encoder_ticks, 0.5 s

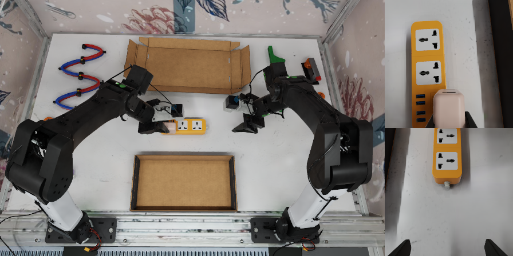R joints 7 109 76 -51 -38 -83, 340 -162 77, -1 62 -78, 100 1 0, 75. L joints -25 107 75 -44 31 63, 311 62 79, -4 -55 -84, -100 5 2, 26. Camera -12 -4 847, 38 -2 -92, 0 -100 2
2128,3285,2907,1465,1618,1104,75,1767,3263,2896,1551,2398,2767,26

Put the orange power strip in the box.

2197,3289,2891,1553,1637,1211,76,1880,3162,2798,1486,2442,2910,0
